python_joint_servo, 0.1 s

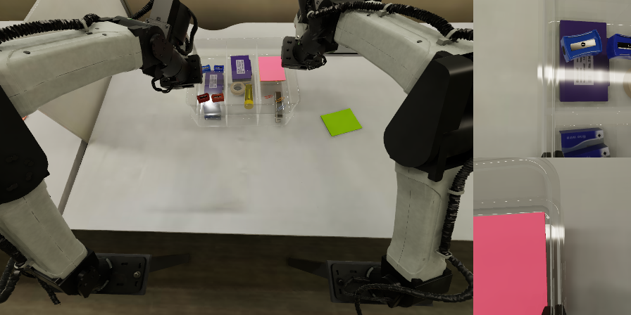R joints 17 135 120 -45 1 17, 557 -141 100, 49 13 -86, 3 -99 -13, 2. L joints -21 118 94 -36 -6 -24, 484 141 103, 50 -9 -86, 5 -99 13, 2. Camera 58 -4 544, 40 2 -91, 3 -100 -1
right.servo_j([0.300, 2.360, 2.103, -0.787, 0.023, 0.292])
right.gripper.move(0.002)
left.servo_j([-0.370, 2.064, 1.634, -0.621, -0.097, -0.420])
left.gripper.move(0.002)

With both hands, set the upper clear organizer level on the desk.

right.servo_j([0.301, 2.340, 2.152, -0.863, 0.012, 0.300])
right.gripper.move(0.000)
left.servo_j([-0.371, 2.035, 1.678, -0.698, -0.091, -0.420])
left.gripper.move(0.000)
